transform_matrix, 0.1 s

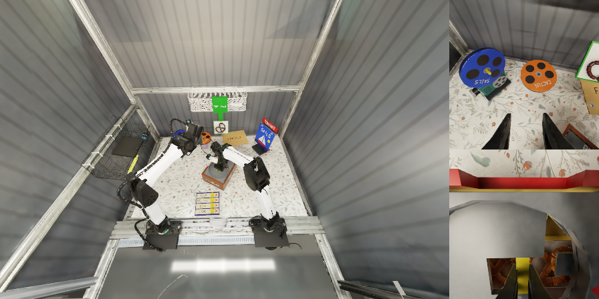R 353 -27 83, 8 14 -99, 87 -49 0, 12. L 452 131 308, 81 17 -56, 21 -98 2, 33. Camera -135 -67 901, 63 1 -78, -2 -100 -2
right matrix: 0.484 0.871 0.081 0.353 0.859 -0.491 0.143 -0.027 0.164 0.000 -0.986 0.083; gripper: 0.012
left matrix: 0.545 0.212 0.811 0.452 0.132 -0.977 0.166 0.131 0.828 0.017 -0.561 0.308; gripper: 0.033

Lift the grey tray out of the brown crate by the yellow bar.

right matrix: 0.486 0.871 0.074 0.349 0.860 -0.492 0.137 -0.031 0.156 -0.003 -0.988 0.098; gripper: 0.000
left matrix: 0.547 0.212 0.810 0.452 0.131 -0.977 0.167 0.131 0.827 0.015 -0.562 0.308; gripper: 0.034
